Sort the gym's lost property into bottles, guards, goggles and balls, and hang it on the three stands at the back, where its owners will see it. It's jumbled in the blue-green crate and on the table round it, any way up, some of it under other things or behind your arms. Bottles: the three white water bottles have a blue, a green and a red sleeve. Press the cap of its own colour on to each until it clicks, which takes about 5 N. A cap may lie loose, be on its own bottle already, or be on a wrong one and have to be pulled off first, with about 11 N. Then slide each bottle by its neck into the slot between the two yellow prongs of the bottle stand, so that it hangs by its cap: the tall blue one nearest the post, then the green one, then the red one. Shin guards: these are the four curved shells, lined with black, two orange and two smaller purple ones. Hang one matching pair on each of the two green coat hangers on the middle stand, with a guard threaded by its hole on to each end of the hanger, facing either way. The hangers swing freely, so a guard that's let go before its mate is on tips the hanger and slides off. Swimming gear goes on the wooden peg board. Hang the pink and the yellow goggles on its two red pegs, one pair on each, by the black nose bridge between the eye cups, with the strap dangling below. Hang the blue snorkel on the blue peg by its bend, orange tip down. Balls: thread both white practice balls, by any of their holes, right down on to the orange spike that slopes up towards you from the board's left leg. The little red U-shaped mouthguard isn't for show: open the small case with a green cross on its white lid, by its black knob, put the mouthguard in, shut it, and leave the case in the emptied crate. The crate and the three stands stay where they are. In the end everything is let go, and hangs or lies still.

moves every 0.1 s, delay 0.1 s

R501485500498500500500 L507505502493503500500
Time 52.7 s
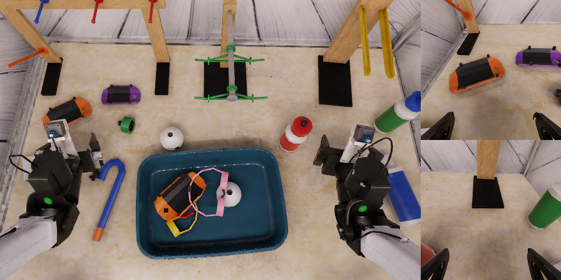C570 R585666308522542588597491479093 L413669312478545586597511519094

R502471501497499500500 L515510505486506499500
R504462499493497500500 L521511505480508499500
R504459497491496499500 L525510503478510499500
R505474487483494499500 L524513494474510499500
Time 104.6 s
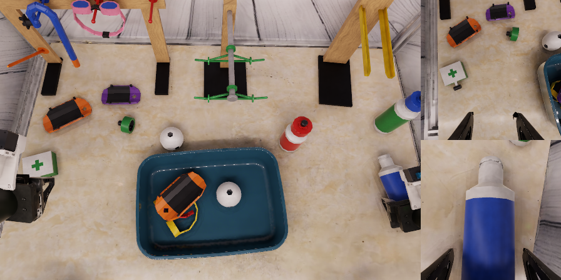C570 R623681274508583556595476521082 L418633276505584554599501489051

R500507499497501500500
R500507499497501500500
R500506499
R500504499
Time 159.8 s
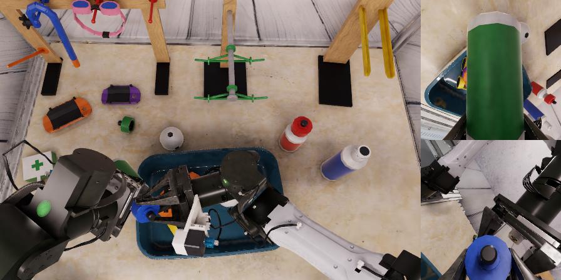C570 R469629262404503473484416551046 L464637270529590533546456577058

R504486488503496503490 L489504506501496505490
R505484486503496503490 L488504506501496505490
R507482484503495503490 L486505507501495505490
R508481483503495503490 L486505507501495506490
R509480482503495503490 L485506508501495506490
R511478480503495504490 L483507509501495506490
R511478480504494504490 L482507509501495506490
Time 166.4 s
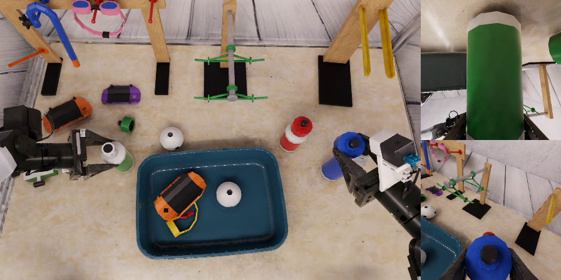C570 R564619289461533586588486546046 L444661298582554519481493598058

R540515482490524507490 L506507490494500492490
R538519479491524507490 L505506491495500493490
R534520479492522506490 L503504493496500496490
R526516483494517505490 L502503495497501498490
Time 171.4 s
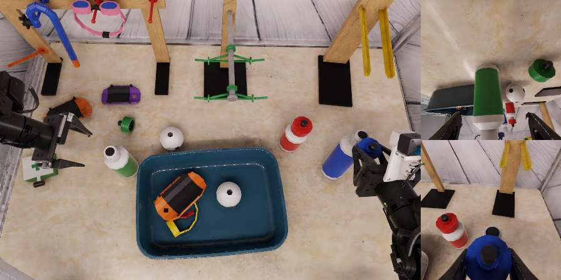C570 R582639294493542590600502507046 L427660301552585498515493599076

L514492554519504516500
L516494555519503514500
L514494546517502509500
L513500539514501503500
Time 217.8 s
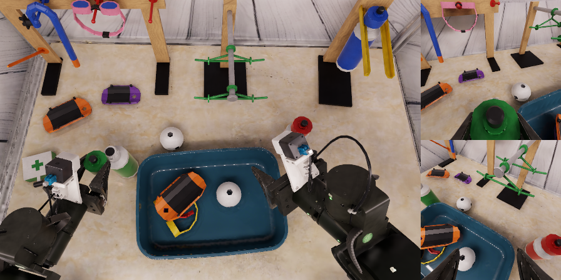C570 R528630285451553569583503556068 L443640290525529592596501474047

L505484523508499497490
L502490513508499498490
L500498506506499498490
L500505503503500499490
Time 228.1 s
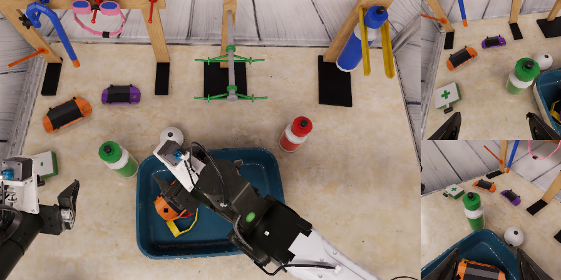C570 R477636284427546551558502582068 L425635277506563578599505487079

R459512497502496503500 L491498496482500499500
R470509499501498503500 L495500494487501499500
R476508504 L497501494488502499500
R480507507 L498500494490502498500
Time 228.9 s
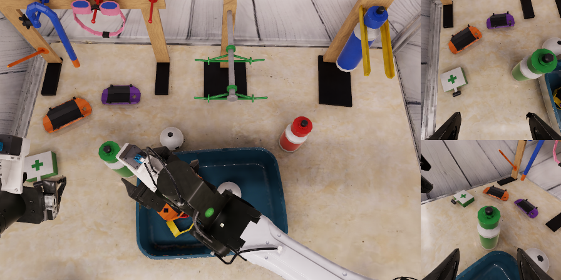C570 R461640285423543547553502585068 L419634277504580560599503490079

R489510504 L500499497494502498500
R489510504 L501499498494501498500
R488510504 L501498498495501498500
R489510503 L501498498496501499500
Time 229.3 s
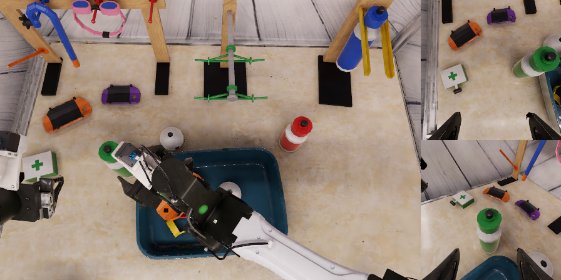C570 R458642287422542547553502585068 L418634277504582557599502490079

R492509502 L501498497497501499500
R495509501 L501499497497501499500
R496508501 L501499498
R496508501 L501499499
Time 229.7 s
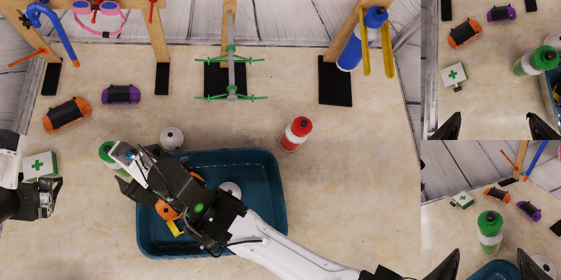C570 R457642287422542547552502585068 L418634277504583555600501490079

R496508501 L502499499
R496508501 L502499499
R497508501 L502499499
R499505501
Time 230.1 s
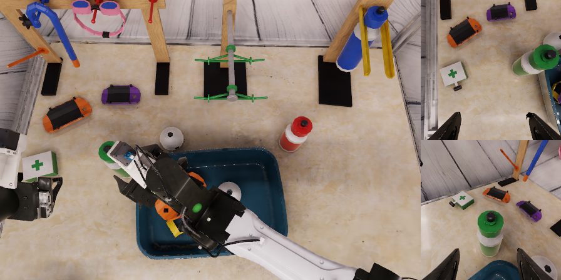C570 R456643287423542547553502585068 L418634277505584554599501490079

hold
hold
hold
hold
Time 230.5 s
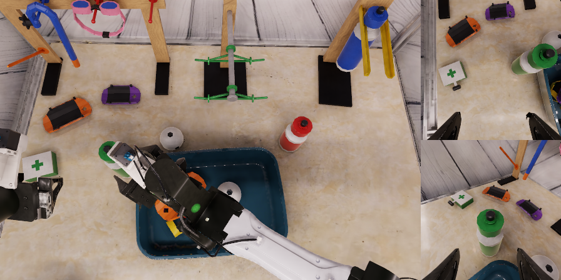C570 R456644287423543548554502584068 L418634277506584553599500489079

hold
R490504508
R483507514
R478510518499500499500
R487511512
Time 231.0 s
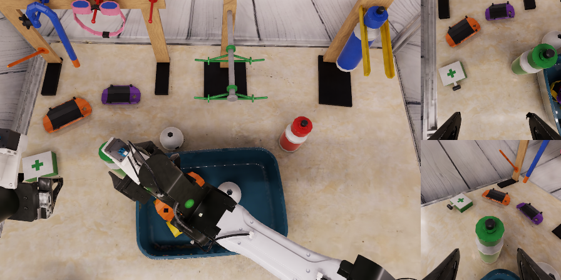C570 R452644290423541548554502584068 L418634277506584553599500489079

R491510508
R492510505498500498500
R491512506498500498500
R492514505497500497500
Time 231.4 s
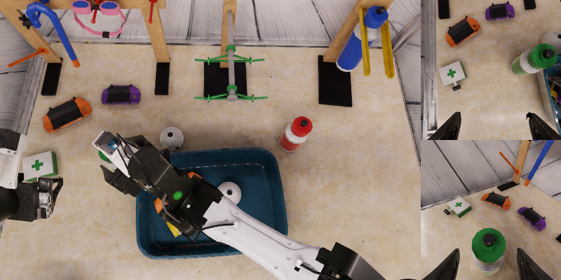C570 R447645294422540548554502584068 L418634277506584553599500489079

R494515503497500497500
R495512502497500497500
R495512502498499497500
R495512501498499497500
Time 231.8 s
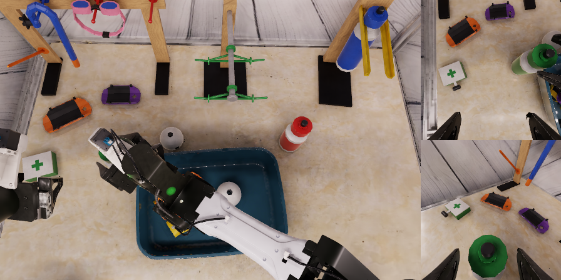C570 R444647296422541548554503584068 L418634277506584553599500489079

R496512501498499497500
R498512499498499497500
R500510498498499497500
R501509497498499497500
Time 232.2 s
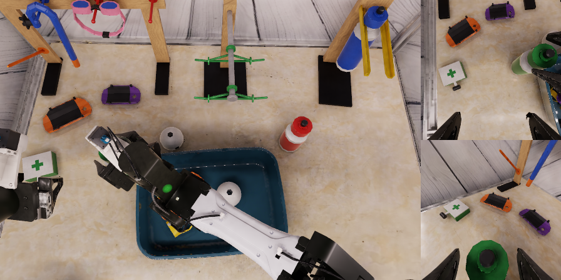C570 R443648297423541548554503584068 L418634277506584553599500489079

R501509497498499497500
R501509497498499497500
R501509497498499497500
R500508497498499498500
R500506498
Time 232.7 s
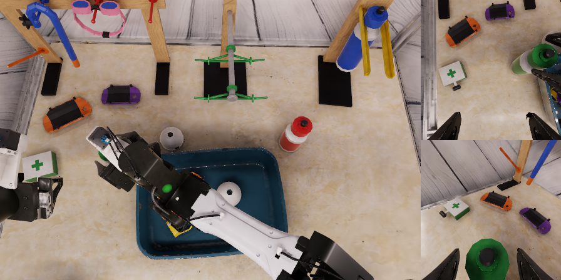C570 R443649296423542548554503584068 L418634277506584553599500489079

R500504499
hold
hold
hold
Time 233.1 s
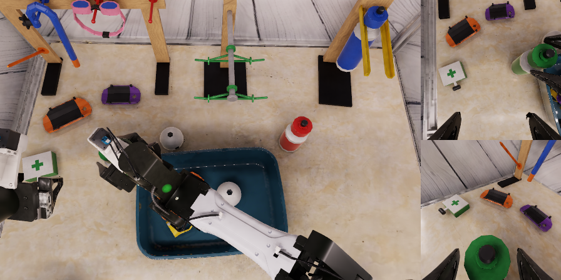C570 R443650296424543548554503584068 L418634277506584553599500489079

hold
R500499500500500500463
R500499500500500500463
R500499500500500500480
R500499500500500500486
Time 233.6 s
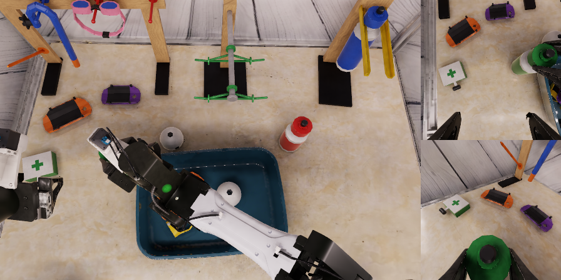C570 R443650296423544547554503584046 L418634277506584553599500489079

R500499500500500500486
R500499500500500500486
R500489501
R501480502
R501468502
R501457502
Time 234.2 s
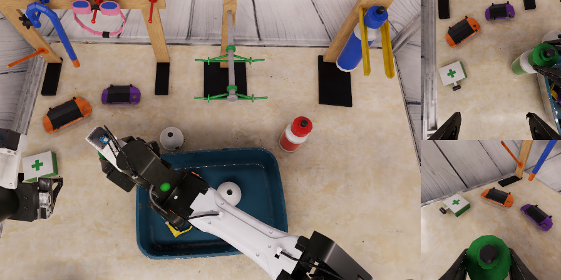C570 R443650296424546546554503584046 L418634277506584553599500489079

R501458502502501503490
R501464502503501504490
R503471501503501504490
R503473501503501505490
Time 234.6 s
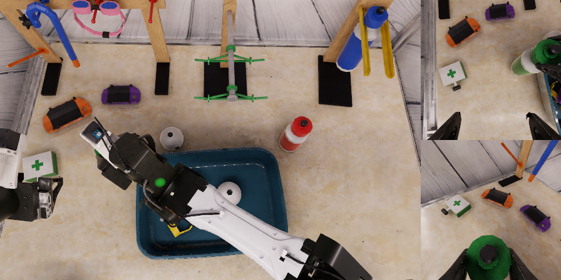C570 R443647296425549545554503584046 L418633277506584553599500489079

R501470502504501506490
R501468502505501507490
R501469502505501506490
R501471502504501506490
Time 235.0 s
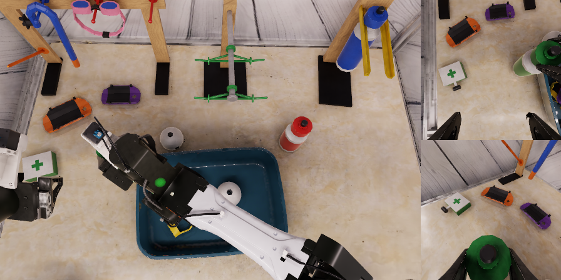C570 R443646296426549545554504584046 L418633277506584553599500489079

R500477502504500505490
R499488502502500503490
R499500502
R500506502
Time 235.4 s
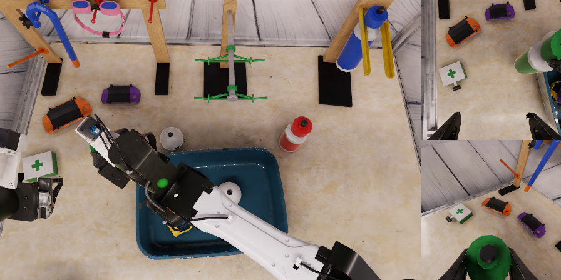C570 R443638296423543547554503584046 L418633277506584553599500489079

R500506501
R500506501
R499506500
R499505501
R499505500
R499505501
R499505500
R500505501
R501484499500501499490
R503463497
R520450499500506499490
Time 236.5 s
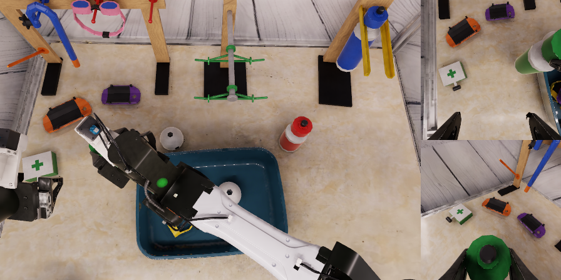C570 R443636296423543547554503584046 L418633277506584553599500489079

R539446502499510499490
R554461500498513498490
R558469499499513499490
R560483502499514498490
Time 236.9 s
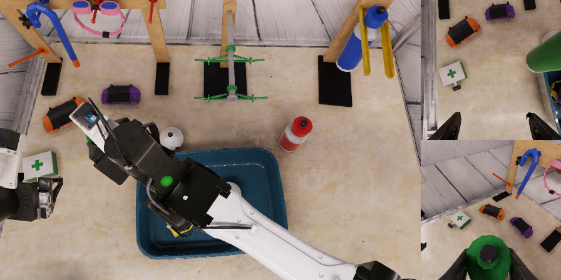C570 R450621296426542552559503581046 L418633277506584553599500489079

R544497503498511497490
R542505502497511497490
R544507500497511498490
R553506498497513498490
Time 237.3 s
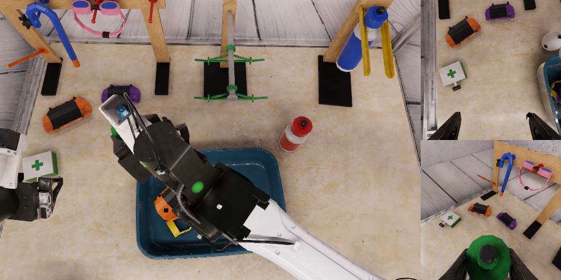C570 R463618296432543560567503574046 L418633277506584553599500489079

R543497500499511500490
R544493500500512501490
R546498499500513501490
R552505497499514500490
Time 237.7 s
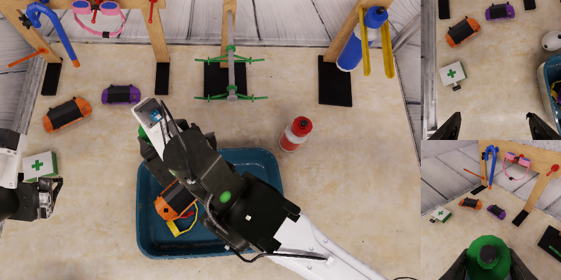C570 R475618295438544565574503568046 L418633277506584553599500489079

R541503500500512500490
R541499500500513501490
R544500499500514501490
R553504497500516500490
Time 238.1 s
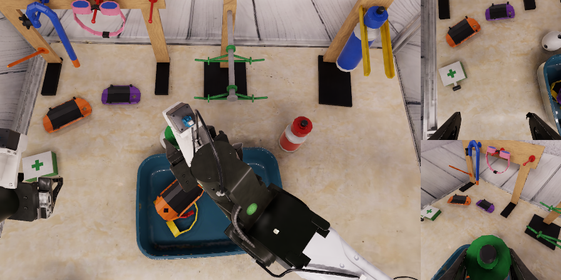C570 R486619294446545571580503559046 L418633277505584553599500489079

R543503498500513500490
R544503499500514500490
R546506498499516499490
R554511496498518499490
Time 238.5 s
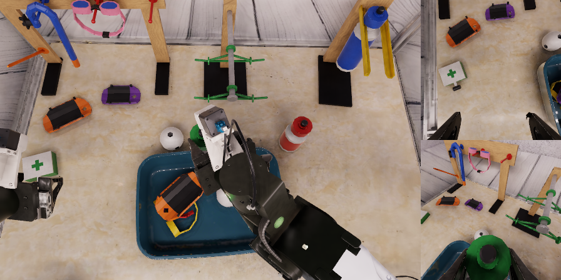C570 R498618294454543577587504550046 L418633277505584553599500489079

R544509497498515499490
R545508497498516498490
R547509497498517498490
R555513496497519497490
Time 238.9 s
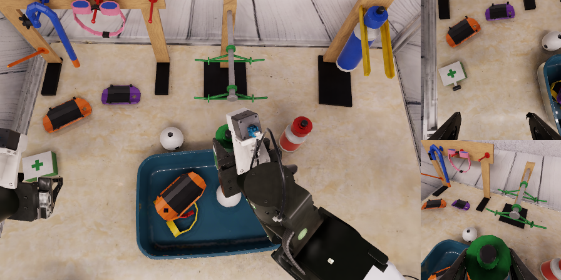C570 R509618293464543583593505538046 L418633277505584553599500489079

R545513496497515497490
R546511497497516497490
R548513497497517497490
R554515496497519497490
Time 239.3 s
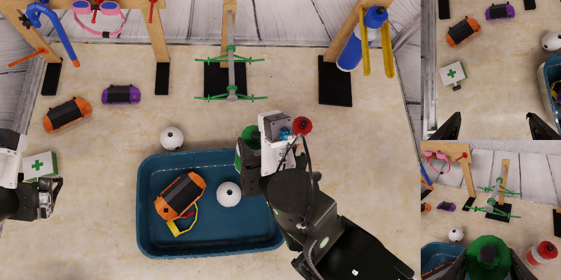C570 R521618292476543587597505525046 L418633277505584553599500489079

R558514496497521497490
R558514496497521497490
R557515497497521496490
R557517497496521496490
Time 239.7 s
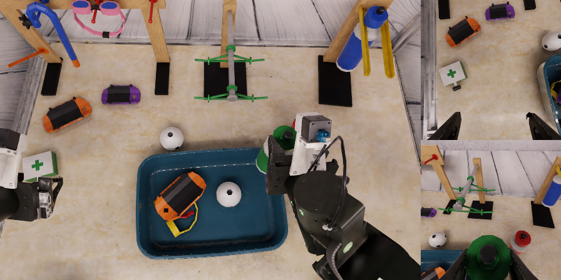C570 R536618292491543590600506507046 L418633277505584553599500489079

R557518497496521496490
R554518497496521496490
R555518498496521496490
R555518499496522497490
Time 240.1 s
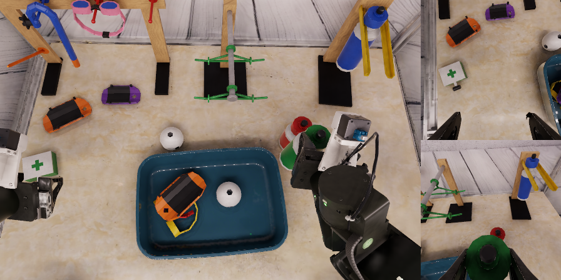C570 R550619293509544589599505488046 L418633277505584553599500489079

R550517499496520497490
R549516501496521497490
R548516504496522497490
R542516504496519497490
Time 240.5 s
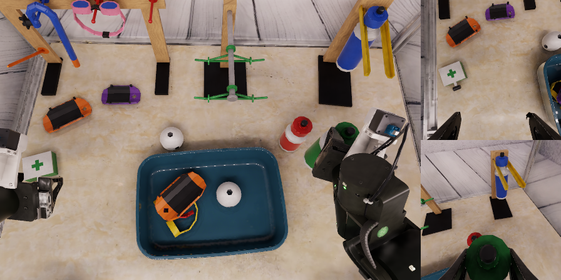C570 R564621295525544586595506469046 L418633277505584553599500489079

R540514509496521497490
R540508514497522497490
R534504513498519498490
R534503517499520497490
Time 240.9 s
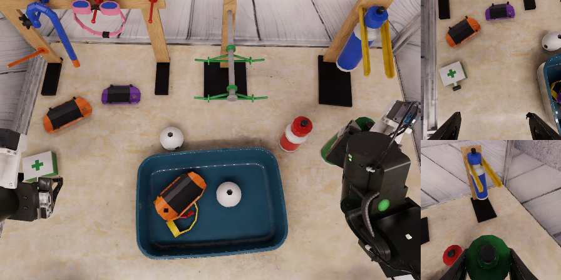C570 R576624300541547578587504452046 L418633277505584553599500489079

R533503519500520497490
R533504522500520497490
R528504521500517497490
R521502518501513497490
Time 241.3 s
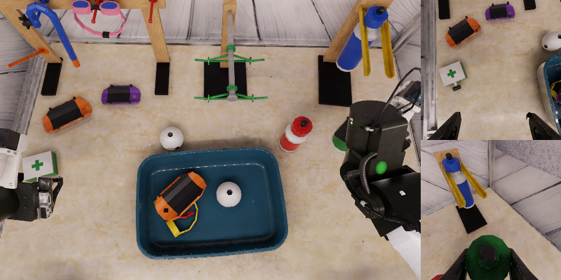C570 R584626308554547570579502438046 L418633277505584553599500489079

R515499516501510497490
R513499512501508497490
R513500509500507497490
R513501506500507497490
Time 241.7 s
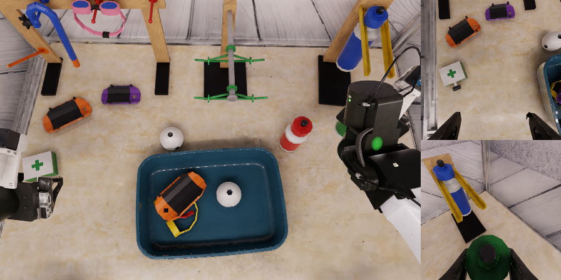C570 R587626314558546567575503433046 L418633277505584553599500489079

R512501505499506497490
R511502505499506497490
R511502504499506497490
R511503504499506497490
